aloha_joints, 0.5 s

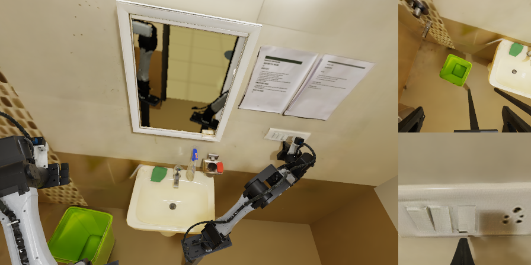R joints -74 118 79 30 -53 -7, 282 -714 416, 93 -34 -10, -34 -94 -2, 0. L joints 12 76 99 -83 6 12, 275 269 519, 50 0 -86, -3 -100 -2, 93. Camera -146 18 1177, 57 -32 -75, -31 -94 16
[0.204, 1.326, 1.727, -1.453, 0.099, 0.213, 1.00, -1.289, 2.062, 1.376, 0.519, -0.932, -0.114, 0.00]

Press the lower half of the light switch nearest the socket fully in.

[0.204, 1.326, 1.727, -1.453, 0.099, 0.213, 1.00, -1.255, 2.110, 1.444, 0.508, -0.900, -0.110, 0.00]
